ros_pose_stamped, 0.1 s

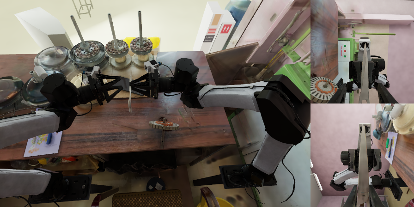R 303 79 220, 1 100 -1, -1 -1 -100, 20. L 318 135 213, 36 -93 -1, 2 0 100, 50. Camera -26 36 652, 50 -6 -86, -6 -100 4
right_pose: {position: {x: 0.3030, y: 0.0791, z: 0.2197}, orientation: {x: -0.711, y: 0.008, z: 0.001, w: 0.703}}
right_gripper: {position: 0.0198}
left_pose: {position: {x: 0.3182, y: 0.1348, z: 0.2134}, orientation: {x: 0.698, y: 0.134, z: 0.122, w: 0.693}}
left_gripper: {position: 0.0501}

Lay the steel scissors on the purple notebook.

right_pose: {position: {x: 0.3023, y: 0.0792, z: 0.2183}, orientation: {x: -0.712, y: 0.009, z: 0.007, w: 0.702}}
right_gripper: {position: 0.0006}
left_pose: {position: {x: 0.3316, y: 0.1187, z: 0.2170}, orientation: {x: 0.699, y: 0.150, z: 0.129, w: 0.688}}
left_gripper: {position: 0.0503}
